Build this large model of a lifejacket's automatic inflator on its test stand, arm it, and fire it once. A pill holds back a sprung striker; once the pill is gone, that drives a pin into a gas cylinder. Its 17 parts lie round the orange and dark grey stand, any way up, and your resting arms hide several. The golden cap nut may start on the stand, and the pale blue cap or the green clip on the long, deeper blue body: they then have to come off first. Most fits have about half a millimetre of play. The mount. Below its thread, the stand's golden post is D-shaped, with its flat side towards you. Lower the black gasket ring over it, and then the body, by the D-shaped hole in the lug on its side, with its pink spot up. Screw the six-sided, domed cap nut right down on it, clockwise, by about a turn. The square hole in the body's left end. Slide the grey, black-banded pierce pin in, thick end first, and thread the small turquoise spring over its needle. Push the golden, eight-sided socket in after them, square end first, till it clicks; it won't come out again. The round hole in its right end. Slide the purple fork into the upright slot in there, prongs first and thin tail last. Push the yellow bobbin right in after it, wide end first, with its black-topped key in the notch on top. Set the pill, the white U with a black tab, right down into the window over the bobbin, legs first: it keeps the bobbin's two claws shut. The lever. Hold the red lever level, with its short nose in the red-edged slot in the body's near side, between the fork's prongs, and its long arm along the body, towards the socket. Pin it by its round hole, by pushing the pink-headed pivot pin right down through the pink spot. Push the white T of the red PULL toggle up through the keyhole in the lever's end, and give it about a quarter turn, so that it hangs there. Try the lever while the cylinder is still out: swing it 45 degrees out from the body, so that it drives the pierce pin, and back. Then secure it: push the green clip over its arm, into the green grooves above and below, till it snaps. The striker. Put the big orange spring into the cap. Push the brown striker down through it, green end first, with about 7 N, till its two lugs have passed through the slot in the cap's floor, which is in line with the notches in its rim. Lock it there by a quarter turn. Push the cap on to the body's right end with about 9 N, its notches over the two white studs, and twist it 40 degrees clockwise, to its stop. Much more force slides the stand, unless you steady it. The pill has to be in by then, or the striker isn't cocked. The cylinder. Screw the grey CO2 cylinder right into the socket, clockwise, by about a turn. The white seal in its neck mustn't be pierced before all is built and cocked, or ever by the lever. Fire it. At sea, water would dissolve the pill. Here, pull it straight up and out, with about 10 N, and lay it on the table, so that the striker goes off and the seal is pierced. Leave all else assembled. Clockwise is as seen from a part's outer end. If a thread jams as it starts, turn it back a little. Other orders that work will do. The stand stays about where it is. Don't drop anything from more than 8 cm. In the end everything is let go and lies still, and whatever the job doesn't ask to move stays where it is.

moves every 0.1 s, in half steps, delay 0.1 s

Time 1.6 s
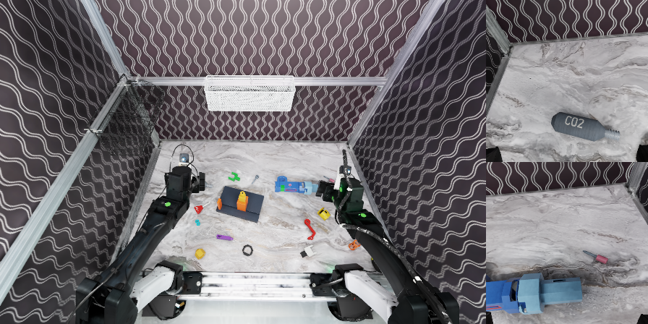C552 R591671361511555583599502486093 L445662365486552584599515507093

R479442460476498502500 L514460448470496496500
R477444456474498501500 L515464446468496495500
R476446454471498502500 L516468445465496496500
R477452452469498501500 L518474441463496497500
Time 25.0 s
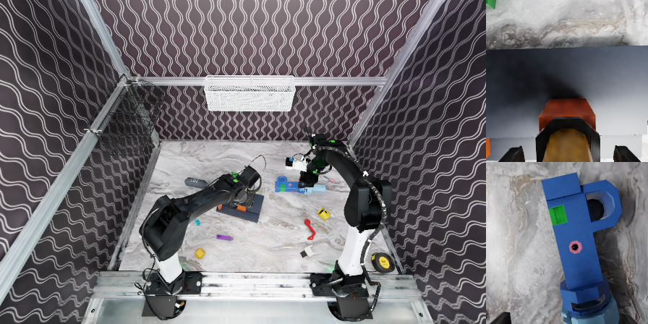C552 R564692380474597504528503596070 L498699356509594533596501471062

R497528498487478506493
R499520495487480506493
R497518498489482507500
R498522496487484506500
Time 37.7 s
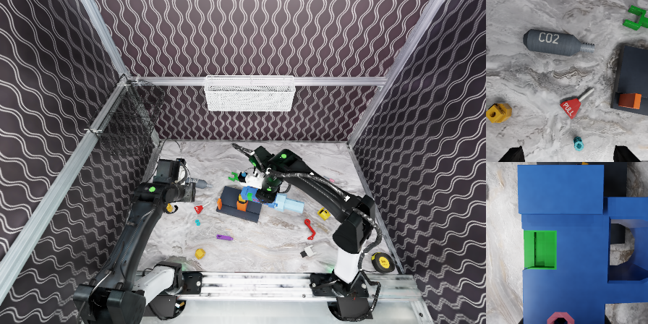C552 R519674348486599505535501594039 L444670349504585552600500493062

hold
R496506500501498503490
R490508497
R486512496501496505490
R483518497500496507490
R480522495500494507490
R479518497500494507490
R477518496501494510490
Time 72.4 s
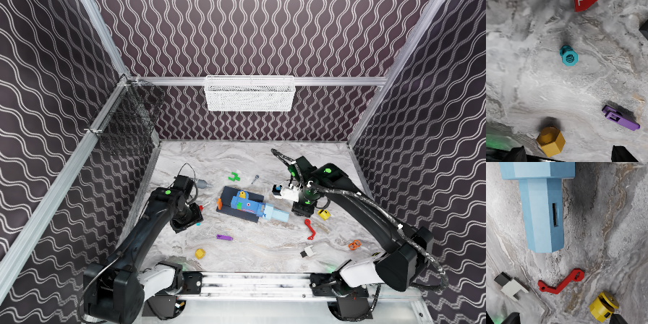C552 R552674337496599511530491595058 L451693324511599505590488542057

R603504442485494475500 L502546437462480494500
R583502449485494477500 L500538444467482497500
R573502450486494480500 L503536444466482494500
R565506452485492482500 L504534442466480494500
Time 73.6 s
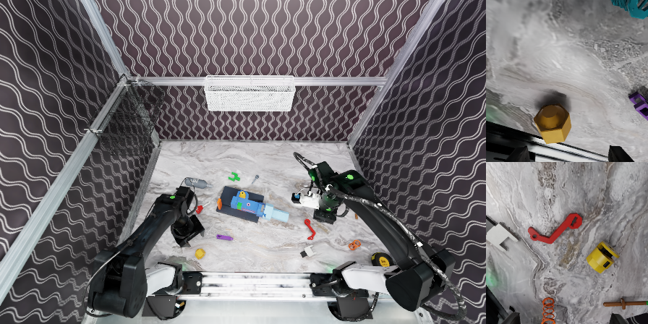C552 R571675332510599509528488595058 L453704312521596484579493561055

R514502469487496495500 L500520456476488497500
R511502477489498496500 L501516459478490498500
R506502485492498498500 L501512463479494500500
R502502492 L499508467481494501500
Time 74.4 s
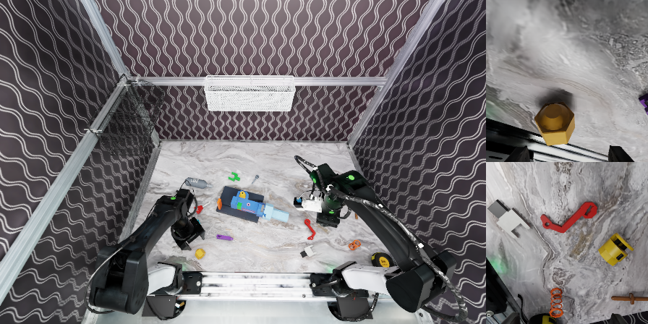C552 R572675328512599504526493596058 L454707310523595479577496564055

L498502476488498500500
L498498483490500501500
L500498488
L500498493
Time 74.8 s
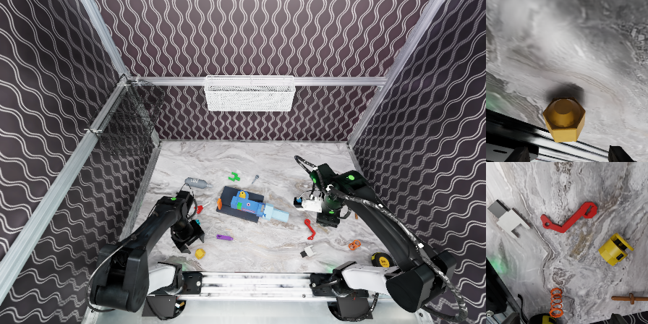C552 R572675328512599504526493596058 L453707307523594474576499565055

hold
hold
hold
hold
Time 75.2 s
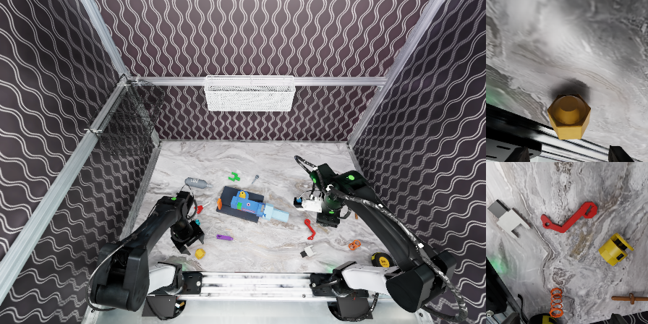C552 R572675328512599504526493596058 L453707306523594473576500565055

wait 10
L505518496
L509534489
L510540487
L510542487
L512538495
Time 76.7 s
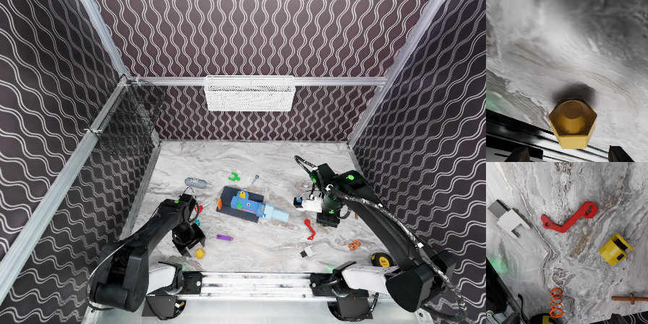C552 R572675328512599504526493596058 L454711304522594472576501565055

L511536497505496499500
L509532496
L507524500
L507520500
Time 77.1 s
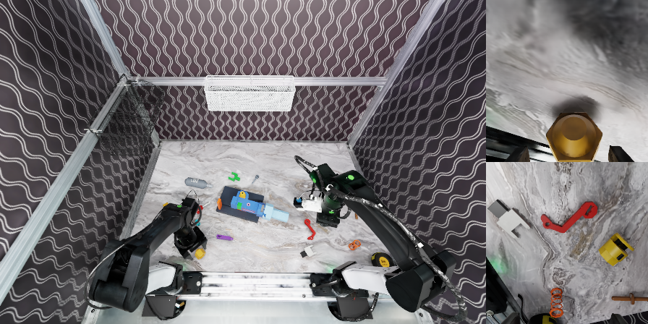C552 R572675328512599504526493596058 L455715303521594474576501565055

L508522498
L509526493
L509524493
L506518497
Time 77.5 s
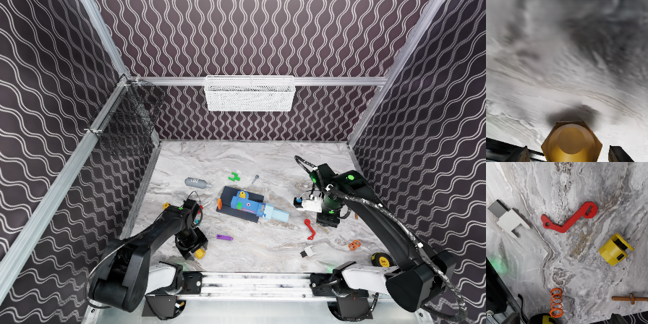C552 R572675328512599504526493596058 L456717303521594475576500565055

L505514499
L504512498
L503510495
L502510492
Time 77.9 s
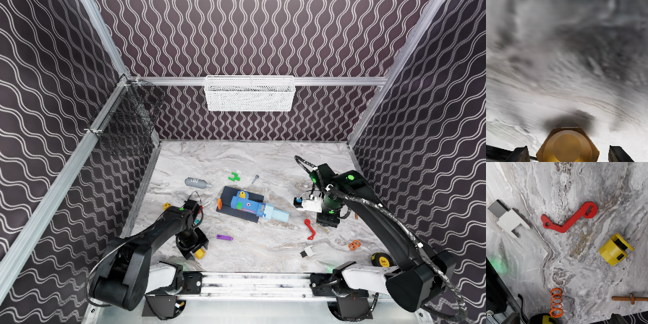C552 R572675328512599504526493596058 L456717304522595476575500566055

L502510492
L503508495
L503504499
hold
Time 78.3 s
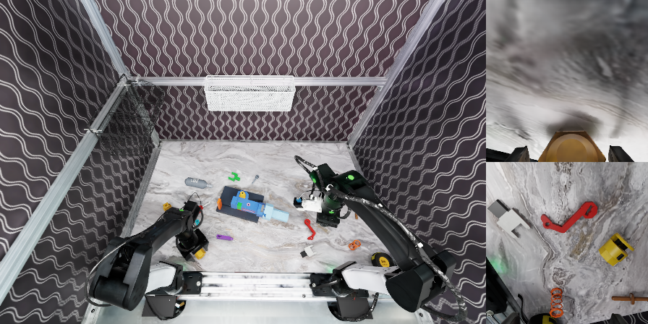C552 R572675328512599504526493596058 L456718303523594475575499566055

hold
hold
hold
L499500497498500499460
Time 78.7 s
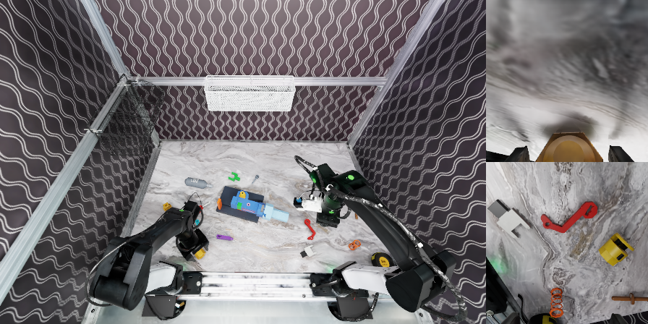C552 R572675328512599504526493596058 L457719303523594475575499566055

L499500497498500499460
L498500499500500500463
L498500499500502500463
L498500499500502500463
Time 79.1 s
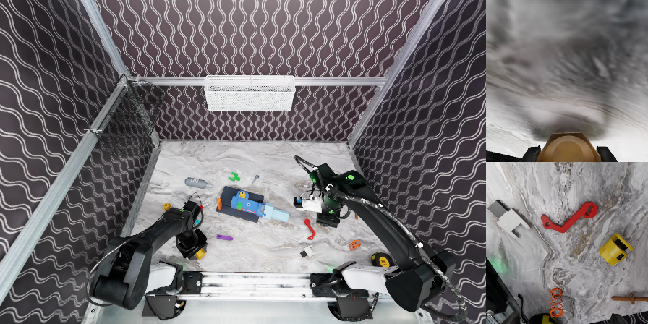C552 R572675328512599504526493596058 L457719303523594475575499566038

hold
L500472500
L500444500
L511412516511508504490
L522394534526514506490
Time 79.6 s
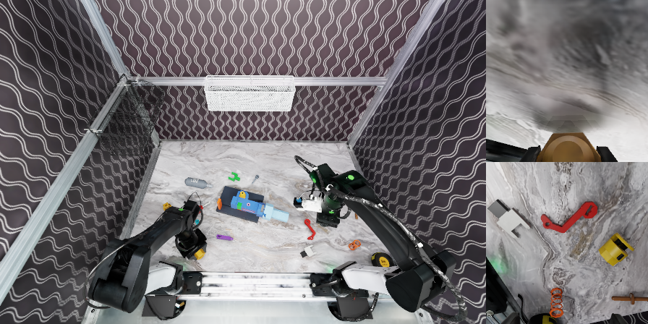C552 R572675328512599504526493596058 L457713304523594476576498565038

L530404541535518511490
L529420542539516516490
L525436547541514517490
L525440556545512517490
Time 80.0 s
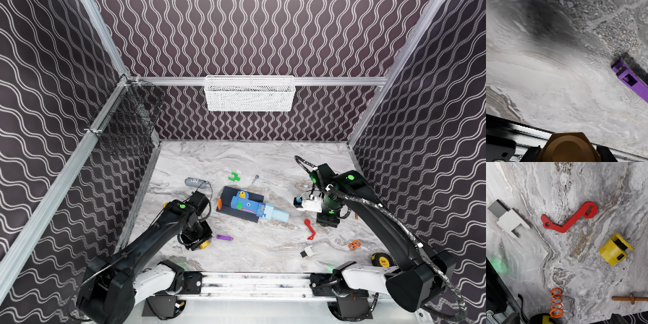C552 R572675328512599504526493596058 L464700309518598491585489552038

L528438567552510514490
L532438572556512512490
L535436579559514509490
L538434585562514509490
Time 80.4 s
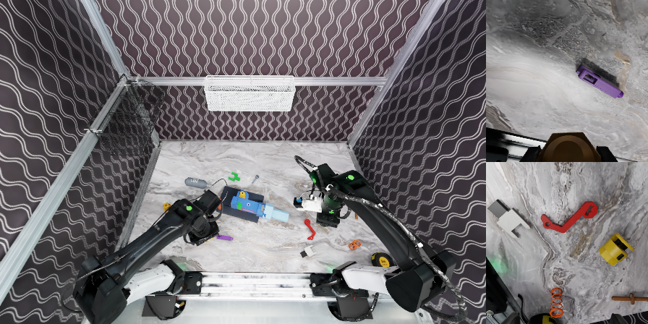C552 R572675328512599504526493596058 L469694315510599509591487539038

L542432590563514507490
L544432591563516507490
L546434592565516508490
L548434593566518506490
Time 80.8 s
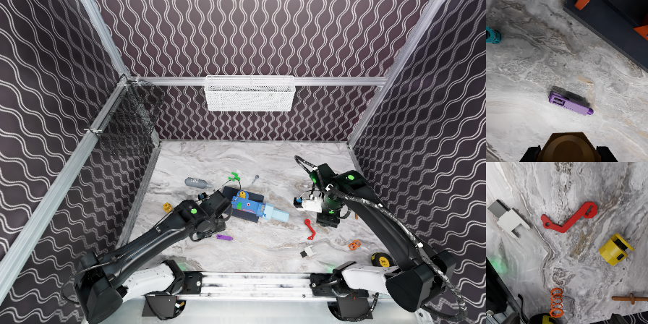C552 R572675328512599504526493596058 L474689323507595530595484526038

L550430592569520506490
L553426596570520504490
L555422595570520504490
L556424593570520504490
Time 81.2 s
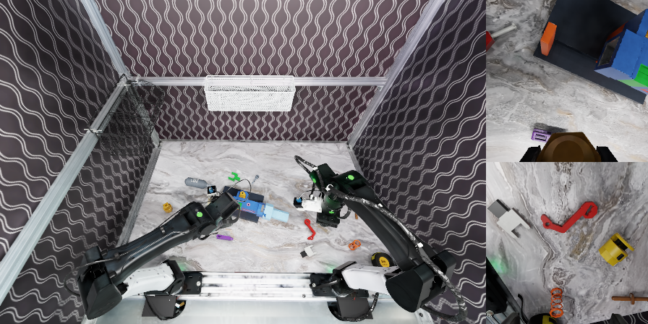C552 R572675328512599504526493596058 L479685331508587548598485511038

L556426591570520504490
L555428588570520504490
L551432583567520505490
L552430581565518504490
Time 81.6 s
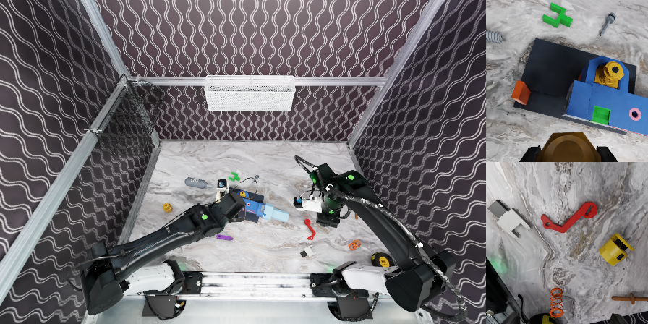C552 R572675328512599504526493596058 L487680342512572568599490493038

L549430578563516500490
L547430574561514499490
L542434566556512496490
L538434562554510495490
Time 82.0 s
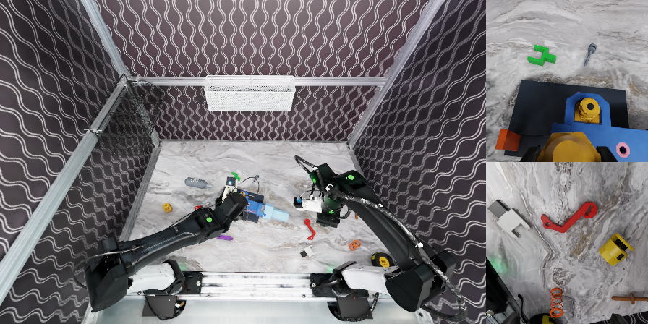C552 R572675328512599504526493596058 L492680349518559579598498480038

L536434554549510492490
L531436550547508491490
L526440546544504489490
L524448542539504488490
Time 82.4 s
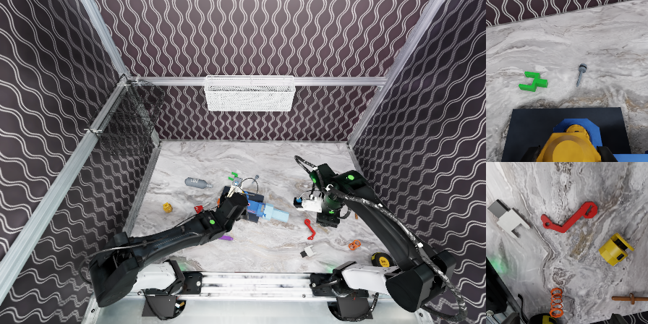C552 R572675328512599504526493596058 L496680353522550584596504472038

L518446536533500487490
L514446531528498484490
L513448526525496482490
L510458522522496483490
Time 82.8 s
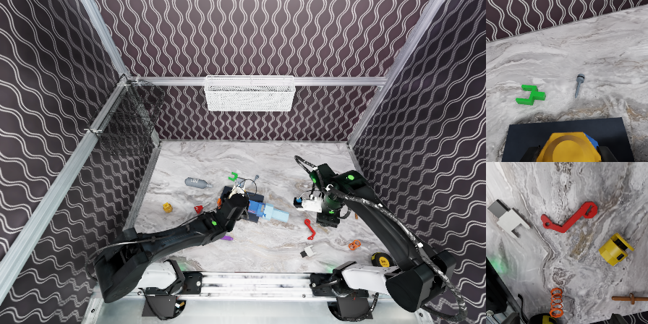C552 R572675328512599504526493596058 L498680356525543587595506470038

L507466520520496486490
L507468520518494485490
L507462520518494485490
L507454520519494483490
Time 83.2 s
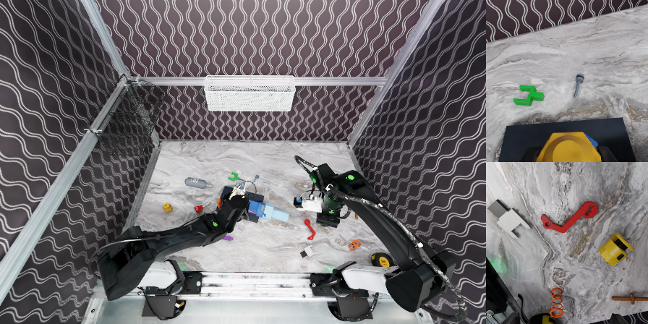C552 R572675328512599504526493596058 L498683356525543587595507469038

L505450519519494483490
L505450519518494485490
L503450518518494485490
L503452518517494487490
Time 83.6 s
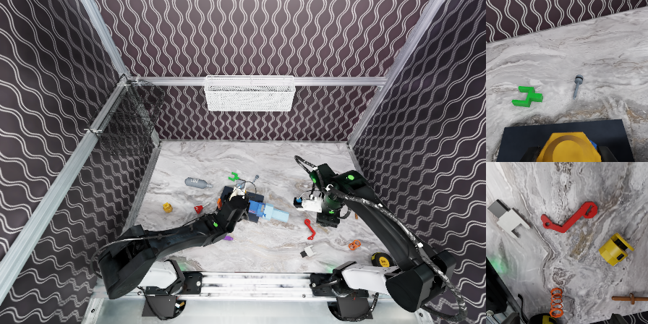C552 R572675328512599504526493596058 L499682356525542587595506469038

L504456516514494488490
L504462514512496488490
L504468509511498490490
L505476508507498492490
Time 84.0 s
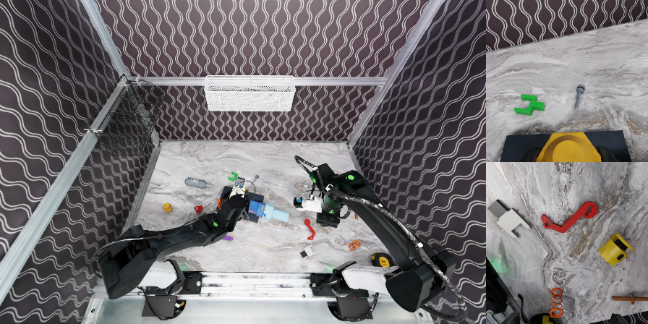C552 R572675328512599504526493596058 L498679358525537590596504472038

L505482503505500496490
L504490500
L504492500
L503494499
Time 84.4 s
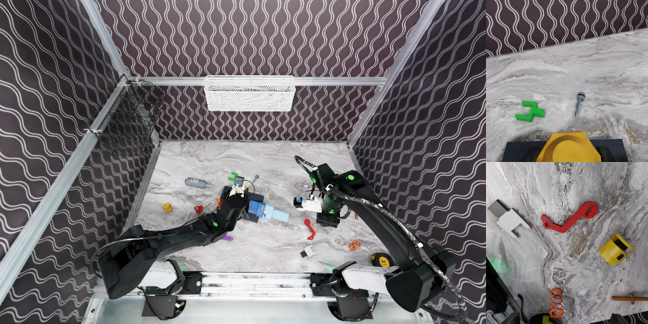C552 R572675328512599504526493596058 L499678358525535591596504472038

L503494499
L503494499
L503496499
hold
hold
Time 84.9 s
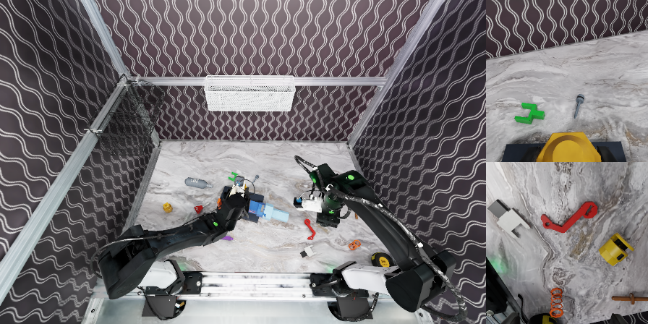C552 R572675328512599504526493596058 L499677359525534591596503472038

hold
L501506498
L501512498
L501518498
L501524498501500498490
L500532496
L499542495
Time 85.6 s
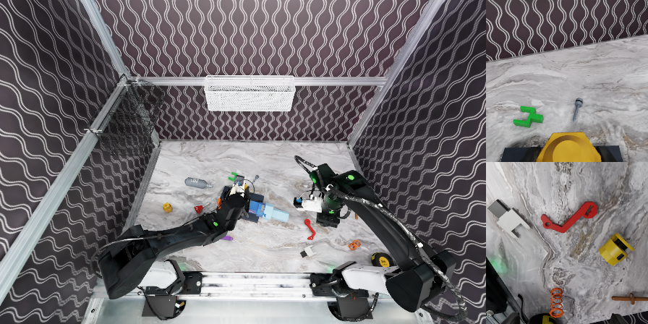C552 R572675328512599504526493596058 L499676359526531591596501472038

L496548495
L496548495498500503490
L496542495
L496536495
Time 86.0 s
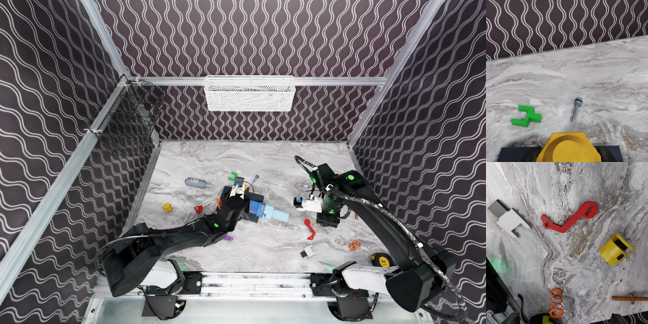C552 R572675328512599504526493596058 L499679359526531592596501472038

L496530495
L496528495497500505490
L496532495496500507490
L494534494496500507490
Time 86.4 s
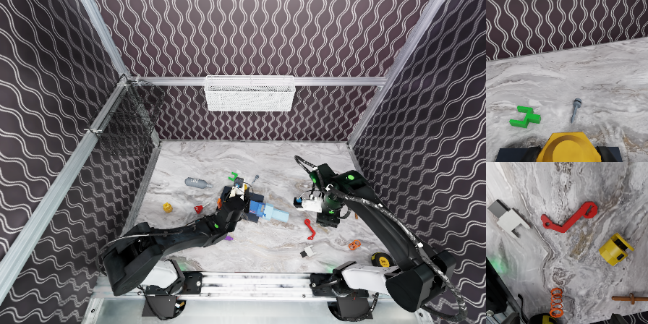C552 R572675328512599504526493596058 L500679359526530592596501472038

L496530495496500507490
L498518496
L501504498
hold
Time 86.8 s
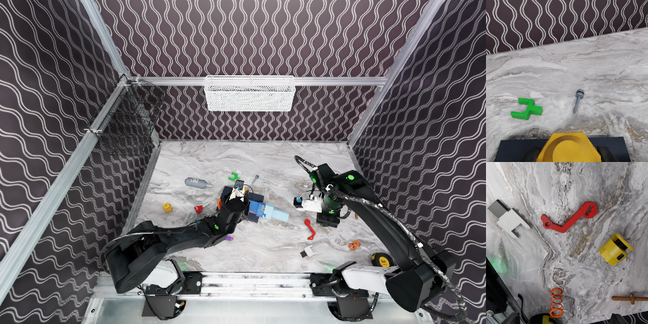C552 R572675328512599504526493596058 L499683358526533591596503472038

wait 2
L498506499
L498512499
L498514499
L501514498
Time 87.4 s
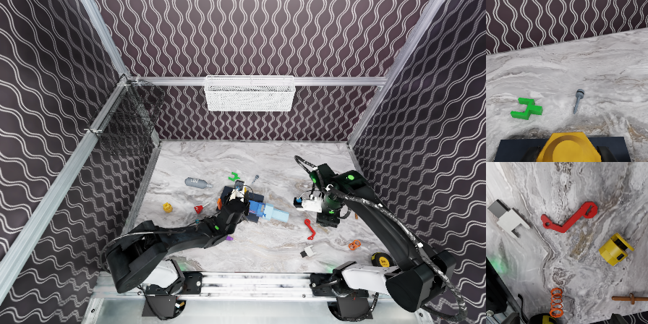C552 R572675328512599504526493596058 L499684358525533591596503472038

L504510498501502498490
L500512500
L500514500
L500514500
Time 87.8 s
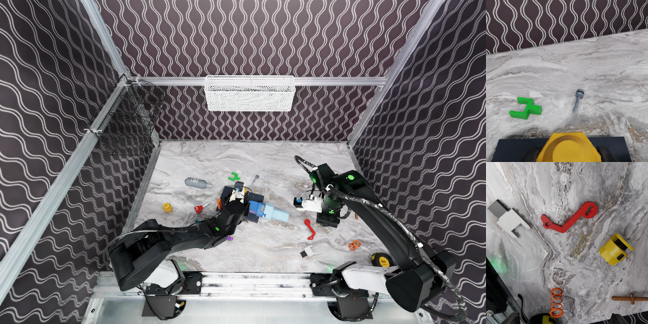C552 R572675328512599504526493596058 L499684358525531592596502473038

L500512500
L500510500
L500510500
L500510500
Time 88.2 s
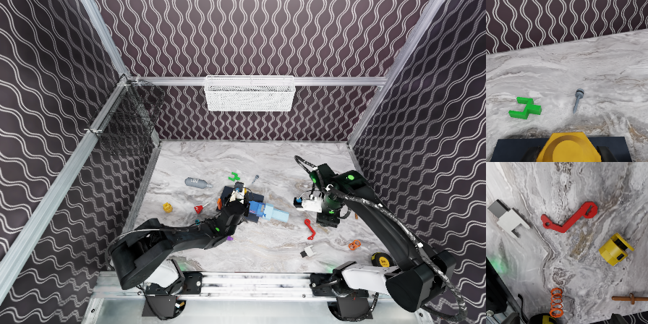C552 R572675328512599504526493596058 L499685358526531592596502473038

L501508498
L502506497
L502506497
L502506497
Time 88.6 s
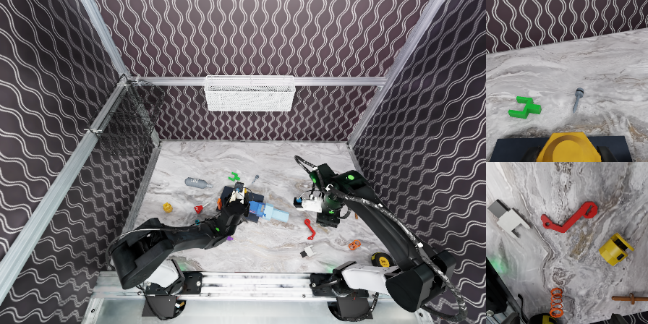C552 R572675328512599504526493596058 L499685358526531592596502472038

L501504498
L501504498
hold
hold
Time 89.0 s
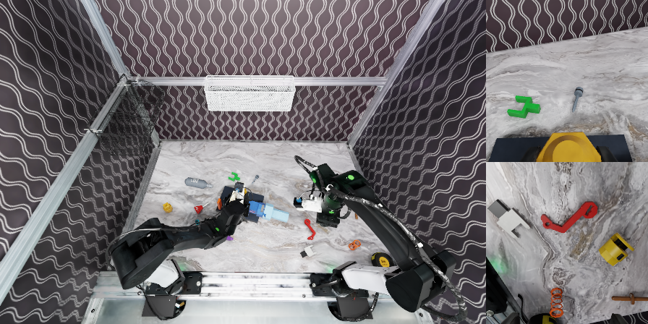C552 R572675328512599504526493596058 L499686358526531591596502472038

L497502501499498502525
L497500501500500500525
L500496500497496501523
L500486500496492500500
L501476503494488499500
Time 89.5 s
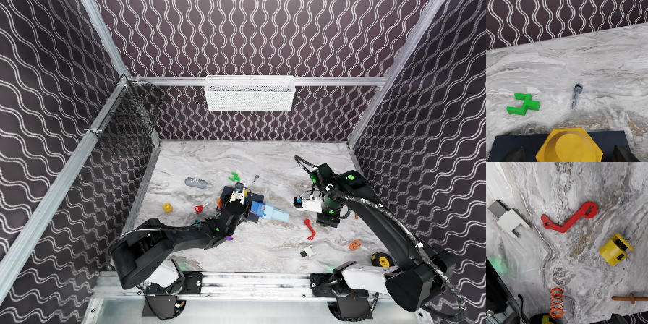C552 R572675328512599504526493596058 L499688358526535590596504471061

L501462505496486495500
L499456506496482495500
L494454506496480495500
L494456506495476497500
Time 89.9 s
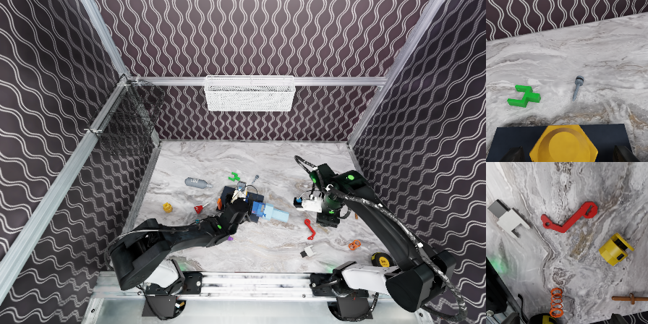C552 R572675328512599504526493596058 L500687358523539589596504473061

L490458506493474496500
L488462505490470497500
L485464505488468497500
L485470503487466499500
